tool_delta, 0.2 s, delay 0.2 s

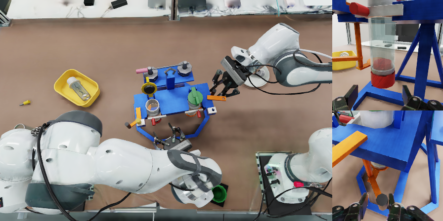R 202 729 336, -56 76 -32, -50 0 87, 36. L -38 793 190, -50 17 85, 86 0 50, 72. Camera 934, -2 94 33, 100 2 0

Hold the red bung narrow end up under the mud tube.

R500500500500500500501 L502503539499500500499
